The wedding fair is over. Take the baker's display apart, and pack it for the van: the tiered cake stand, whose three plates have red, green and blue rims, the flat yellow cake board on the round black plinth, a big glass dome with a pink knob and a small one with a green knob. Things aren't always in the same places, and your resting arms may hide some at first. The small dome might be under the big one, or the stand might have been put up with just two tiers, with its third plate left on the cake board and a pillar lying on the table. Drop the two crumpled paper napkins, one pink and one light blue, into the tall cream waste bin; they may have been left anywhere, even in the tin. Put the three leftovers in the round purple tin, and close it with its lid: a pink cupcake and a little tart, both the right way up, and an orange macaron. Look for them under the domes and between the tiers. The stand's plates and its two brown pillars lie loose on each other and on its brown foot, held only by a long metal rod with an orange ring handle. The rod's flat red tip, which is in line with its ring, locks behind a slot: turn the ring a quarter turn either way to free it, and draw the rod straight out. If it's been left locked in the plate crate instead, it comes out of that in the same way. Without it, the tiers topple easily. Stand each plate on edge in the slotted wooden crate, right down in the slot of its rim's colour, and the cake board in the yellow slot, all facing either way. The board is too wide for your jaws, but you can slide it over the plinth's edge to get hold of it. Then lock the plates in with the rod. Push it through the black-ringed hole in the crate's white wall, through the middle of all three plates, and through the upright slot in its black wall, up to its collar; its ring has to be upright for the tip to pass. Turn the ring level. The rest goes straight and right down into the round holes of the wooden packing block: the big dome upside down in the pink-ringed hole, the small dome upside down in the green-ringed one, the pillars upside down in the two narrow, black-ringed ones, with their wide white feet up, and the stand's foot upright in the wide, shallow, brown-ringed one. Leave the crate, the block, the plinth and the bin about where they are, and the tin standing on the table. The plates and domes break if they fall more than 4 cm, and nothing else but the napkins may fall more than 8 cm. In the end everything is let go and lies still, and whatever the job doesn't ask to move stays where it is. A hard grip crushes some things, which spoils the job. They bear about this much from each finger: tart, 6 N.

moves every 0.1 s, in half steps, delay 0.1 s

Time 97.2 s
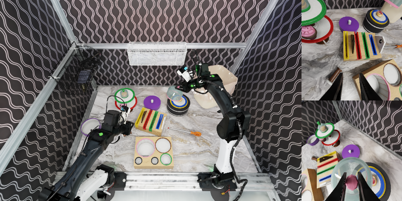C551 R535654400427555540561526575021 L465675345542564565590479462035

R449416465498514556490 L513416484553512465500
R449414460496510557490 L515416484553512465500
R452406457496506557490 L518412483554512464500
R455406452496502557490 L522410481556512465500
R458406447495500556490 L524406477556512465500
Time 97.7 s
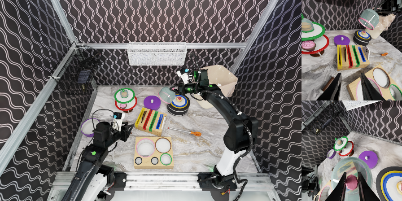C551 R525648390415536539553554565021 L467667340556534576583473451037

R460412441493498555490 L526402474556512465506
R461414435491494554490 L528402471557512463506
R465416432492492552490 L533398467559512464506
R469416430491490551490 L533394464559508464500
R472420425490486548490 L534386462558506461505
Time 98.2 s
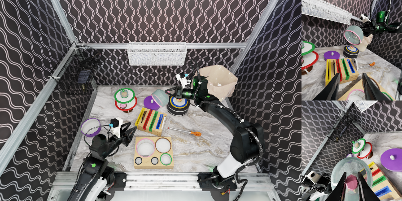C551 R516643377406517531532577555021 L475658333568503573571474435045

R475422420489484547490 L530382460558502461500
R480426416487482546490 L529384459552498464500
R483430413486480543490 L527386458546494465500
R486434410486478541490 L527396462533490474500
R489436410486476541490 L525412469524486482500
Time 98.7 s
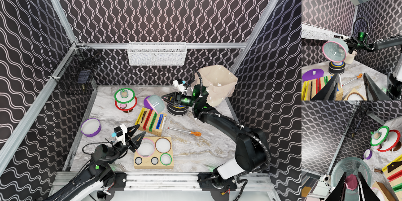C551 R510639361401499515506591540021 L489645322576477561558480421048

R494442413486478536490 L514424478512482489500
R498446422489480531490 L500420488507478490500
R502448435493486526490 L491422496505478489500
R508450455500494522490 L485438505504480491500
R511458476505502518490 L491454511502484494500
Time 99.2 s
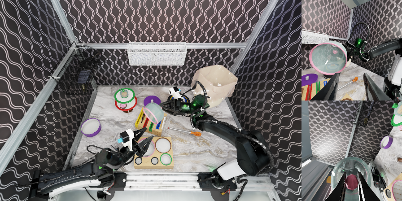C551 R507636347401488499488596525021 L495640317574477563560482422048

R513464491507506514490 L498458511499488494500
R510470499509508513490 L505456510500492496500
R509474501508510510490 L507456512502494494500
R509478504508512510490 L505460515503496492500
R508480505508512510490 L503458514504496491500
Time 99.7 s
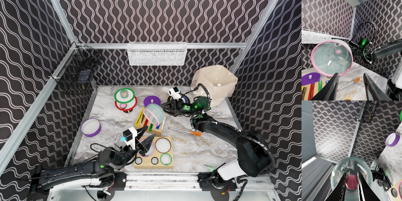C551 R508634345401485497485596525021 L497640318573481566564483425048

R507480507506512509490 L500452514503498488500
R505480508505510508490 L502446511505500484500
R503488507502508504490 L500442507506502483500
R501494506 L498444503506502483500
R500500504 L494444498506502483500
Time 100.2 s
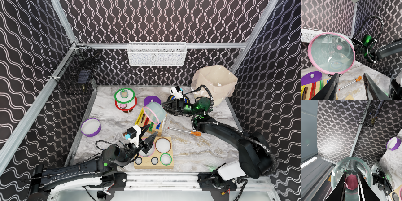C551 R508631345402481501482594529021 L499641321572484567566484426048

R499504502 L492442497507502481500
R499506502 L491444499506500483500
R499506502 L491444499506500483500
R499506502 L491452499505500484500
R498506499 L494472498504500491500
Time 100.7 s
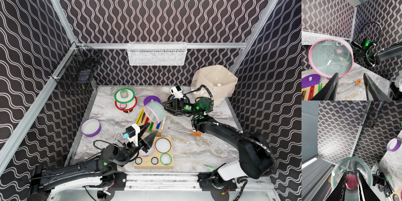C551 R508631346402481502482594530021 L499635321571478567564482426048

R500506500 L498492499
R500504500
hold
hold
hold
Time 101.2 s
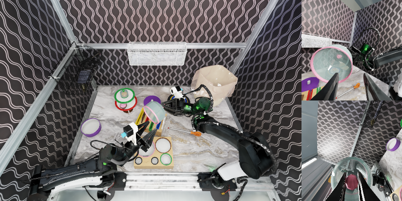C551 R508632346402482502483594529021 L498633321571476567564481425048

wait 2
L513502509
L525502516501500498500
L533498523
L529490521
L520474517503502492500
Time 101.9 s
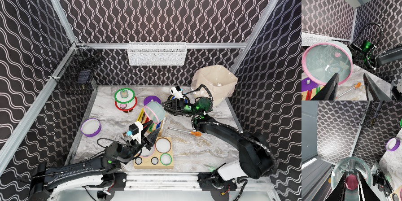C551 R508632346402482502483594529021 L504637325571480567565483426048

L513468513505502489500
L510470511505502489500
L511480509503502492500
L512484508
L509482508
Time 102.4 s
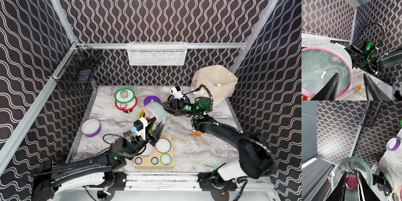C551 R508632346402482501483594529021 L507634327571478567564482425048

L509484508
L503486507
L501488503
L497490501
L497490501
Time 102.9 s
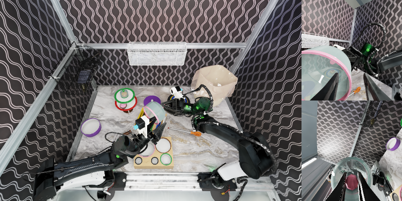C551 R508632346402482501483594529021 L508633328571477566564481425048

L497490501
L497492501
L498494499
hold
hold
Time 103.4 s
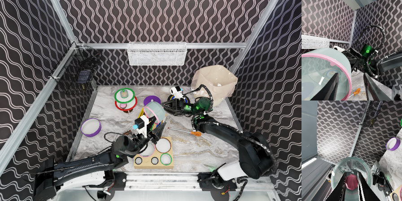C551 R508632346402482501483594529021 L508632328571476566563481425048

L500500500500498500460
L500500500500500500460
L500500500500500500480
hold
hold
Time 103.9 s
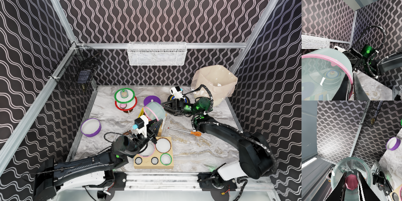C551 R508632345402482501483594529021 L508632329570475567564481425008

hold
L501500498500500500492
L501500498500500500492
L500500500500500500495
R501494503505504503490
R501494503507504504490
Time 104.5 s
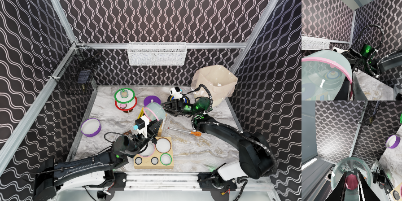C551 R508632345401483500484595526021 L508632328571476566564484425005

R501494503507504504490
R501494503507504504490
R501492503507504504490
R501492503507504504490
R501492503508502503490
R501492503508502503490
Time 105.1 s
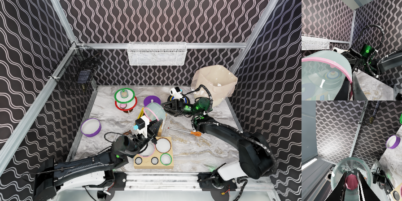C551 R508633345401483501484595526021 L508632328571476566564484425005

R501492503506502502490
R501492503506502502490
R501494503506502502490
R501494503506502502490
R499494502
R499494502
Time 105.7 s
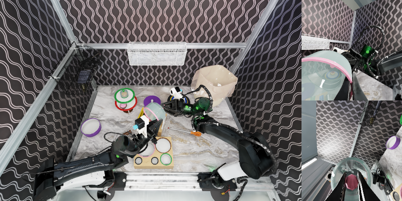C551 R508632345402482501483595527021 L508632328571475566564482425005

R500496500
L503504499
L503506499
L502508501
L501508503
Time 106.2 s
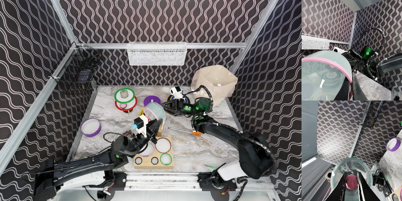C551 R508632345402481501483594530021 L508631328570474566563480425004

R498500499496498500524 L502508501
R498500499496498500524 L503508499
R498502499496498500520 L503508499
R497516501487494494500 L503504499504500505496
R497516501487494494500 L503504499504500505496
R497516501486494496500 L503504499504500505496
R507518500487496494500 L503504499504500505496
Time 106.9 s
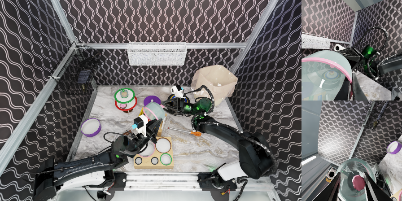C551 R508630345402479501481592534044 L508632329570475567564479426004

R519520500489496495500 L503504499
R536524499492496495500
R551528495492496495500
R558532487493496496500 L492504490499500502496
R559532479493492496500 L483506482
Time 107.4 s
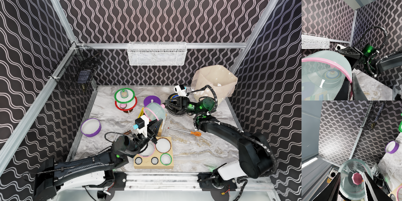C551 R515631348402480504482593532044 L508633329571477567564481426004

R540524476495490497500 L476512478494502506496
R521520475496490495500 L476514475492504509496
R505520477494492494500 L485522479483504520496
R500524481492494495500 L495534482475506527496
R501524484490494493500 L504538486467506533496
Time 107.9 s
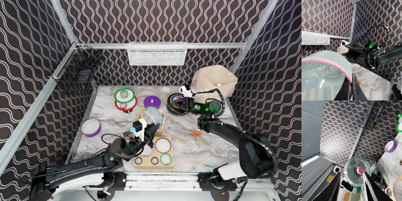C551 R520631347402479502481592534044 L505638325574489566564484425004

R500526486490494493500 L504532491465506532496
R500522488492496495500 L504530491462506533496
R499516494492498497500 L505536492461506534496
R498510499494498498500 L505544492460504536496
R499506502 L502546489458504535496
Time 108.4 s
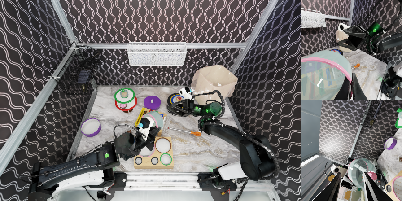C551 R520634345402481501482593531044 L507645323575522562566484426004

R501504503 L495542492458500535496
R501504503 L493536493459498533496
R499502502 L490534493461496532496
R498502503 L485534493461494532496
R498502503 L482534491459492533496
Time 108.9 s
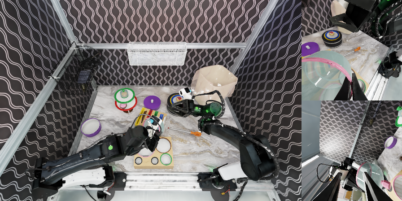C551 R520634345402481500482594530044 L507654321566554552569484429004

R500502504 L479532491459492533496
R500502504 L476532489459490533496
L473534487459488533496
L469536485460486536496
L468536484460486536496
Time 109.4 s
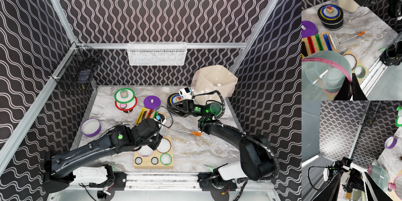C551 R520634345402481500482594529044 L505661319549579538575484436004

L463536483462484537496
L460536484461482539496
L458540480462480540496
L455546481461480542496
L456554479467482536496
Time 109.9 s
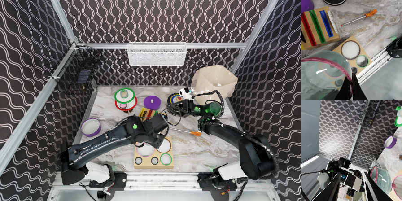C551 R520634345402481500482594529044 L503668317527594521582489444004

L459552483473484530496
L465538484481486521496
L469538489487488516496
L470542490490490515496
L473542494492490512496
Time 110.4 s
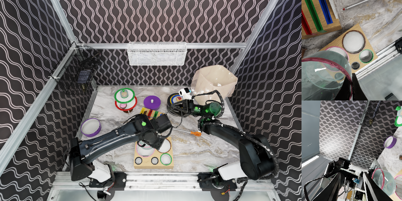C551 R520634345402481500482594529044 L500675315516598513585493447004

L481534497495490508496
L484528499496492507496
L484524499498492506496
L484526499498492506496
L481526500497492508496
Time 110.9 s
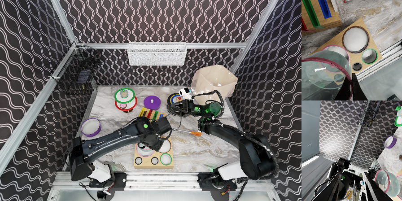C551 R520634345402481500482594529044 L500680315515598512585493448004

L482518498498492506496
L482512498498492506496
L479510499498492506496
L479508499497492508496
L478506498497492508496
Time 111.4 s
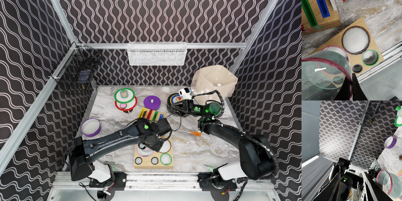C551 R520634345402481500482594529044 L500681315516598512585493448004

L478506498497492508496
L478506498497492508496
L481506497497494508496
L483502496498496506496
L489500498
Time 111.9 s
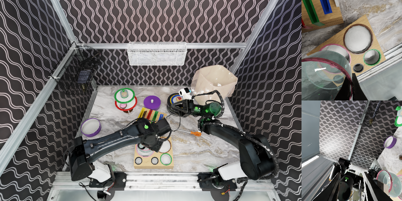C551 R520634345402481500482594529044 L498682314513599511587494451004

L493500500
hold
hold
hold
hold
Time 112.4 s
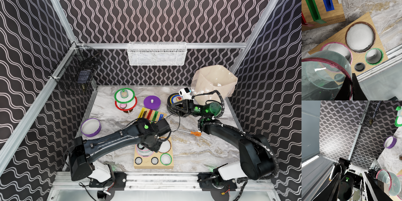C551 R520634345402481500482594529044 L497682314511599511587495451004

hold
L502502501500502496496
L502506504
L506508506500500493496
L513508506501502491496
L516506505501504491496
L518500502501504491496
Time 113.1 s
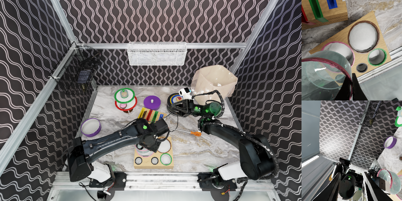C551 R520634345402481500482594529044 L495684315511599511588495453004

L518498502500504493496
L516496501500504493496
L514498500500504493496
L514498500500504493496
L513498499499504494496
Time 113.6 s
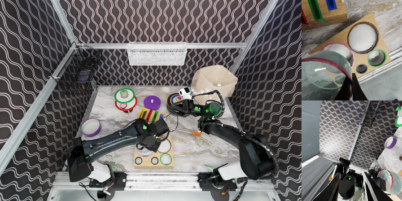C551 R520634345402481500482594529044 L496684315513598512588494452004

L508498498
L506498499
hold
L503504499
L503510502
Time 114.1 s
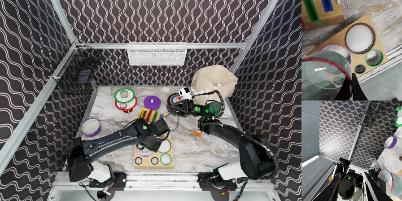C551 R520634345402481500482594529044 L497684315515598511587492451004

L502520501
L500528500
L500534500
L502534501
L503534502
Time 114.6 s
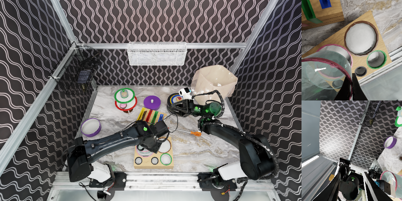C551 R520634345402481500482594529044 L497689315514598510587492451004

L503534502
L503534502
L503534502
L503532502
L503530502
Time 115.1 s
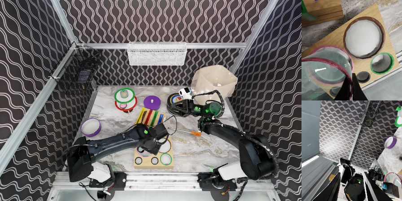C551 R520634345402481500482594529044 L497695315515598510587492451004

L503526502
L502526501
L502526501
L500528500
L500524500
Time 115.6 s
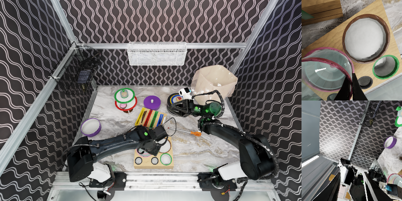C551 R520634345402481500482594529044 L497699315516598511587491451004

L500520500
L502514501
L500514500
L498514499
L498514499
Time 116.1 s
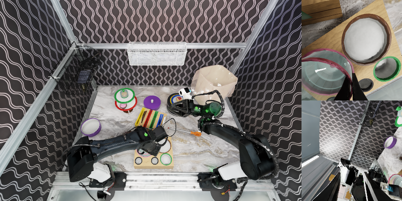C551 R520634345402481500482594529044 L498699315517598512587491451004

L498512499
L498508499
L498504499
L498504499
L498504499
L498504499
L498504499
L498504499
L498504499
L498504499
L497504501
L497504501
R509506494505504489500 L498504499499500502514
R520510487509508479500 L498504499499500502513
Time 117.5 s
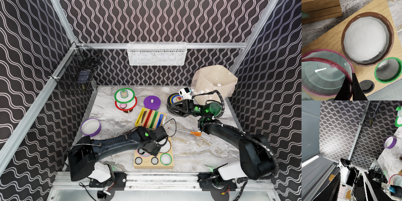C551 R520634345402482501483594529044 L498700315516598511587492451006

R533514478516512468500 L497490498499500502510
R541516469522512459500 L498468499
R541530467519510453500 L498444499
R539550468514508449500 L502422501
R542568465509508446500 L504418505503500495500
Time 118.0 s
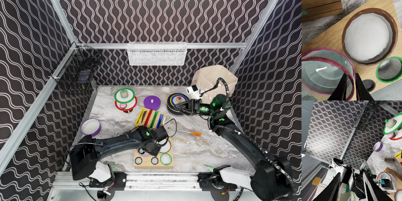C551 R527631343401499511505589546044 L498698315513599510587493451016

R545572460507510445500 L500426504
R549566453509510446500 L496436509505500496500
R550558449510510447500 L500438519508498495500
R550552449512508448500 L506440535512498493500
R550548449514510449500 L511440545514500493500
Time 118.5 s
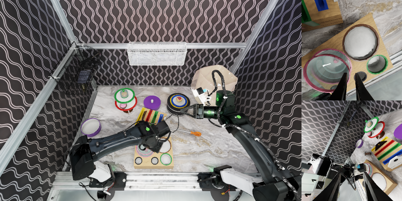C551 R535638339407528523536577552044 L500689318516598512587492452016

R550544452513510451500 L518448557519500493510
R552540453514510452500 L524456563522500492510
R551534454516510453500 L531460574523500491512
R549532458515510455500 L539458587528500487507
R535524463509506468500 L534458572525502487500
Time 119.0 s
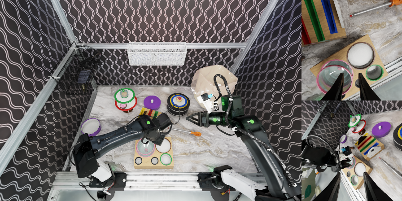C551 R545643334422550537562555556044 L504684329518596521588494452032

R533520467508506469500 L538460574526502486507
R531520467511506469500 L542460579527502484507
R527516470508504472500 L542460579527502484500
R528514468510504473500 L545460586530502483507
R530514472510506473500 L549458591532502483507
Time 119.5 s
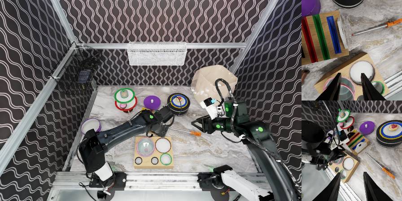C551 R551645330436561546575537555044 L510683340522593530587495451042

R528516471510506473500 L551456597534500481500
R531516470510506473500 L553458603535500479508
R532518473508508472500 L554456604536500478508
R533520474510510470500 L558454606537500479500
R535522475510510470500 L561454608537500479508
